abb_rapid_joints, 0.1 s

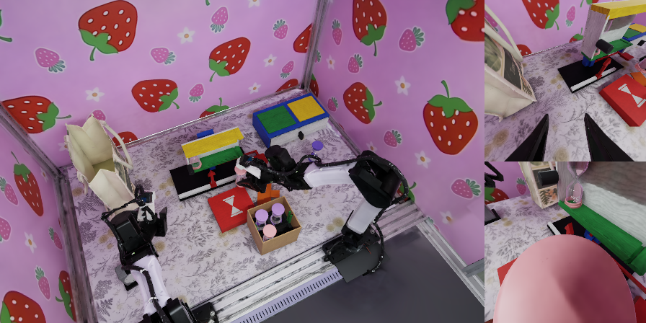R joints 29 90 42 15 -21 -14, 342 -48 117, 52 69 -51, 80 -60 2, 35. L joints 7 65 34 -5 32 21, 334 258 157, 75 -44 -50, -50 -86 1, 50. Camera -185 196 1096, 50 -24 -83, -43 -90 -1
T_ROB_R: MoveAbsJ [29.2,89.6,42.1,14.8,-20.6,-13.9], vmax, fine, tool0;
T_ROB_R: g_MoveTo 35.2;
T_ROB_L: MoveAbsJ [7.4,64.9,34.1,-5.2,32.1,21.0], vmax, fine, tool0;
T_ROB_L: g_MoveTo 50.5;

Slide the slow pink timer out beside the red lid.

T_ROB_R: MoveAbsJ [29.7,94.3,45.0,14.4,-27.8,-18.5], vmax, fine, tool0;
T_ROB_R: g_MoveTo 24.2;
T_ROB_L: g_MoveTo 51.6;
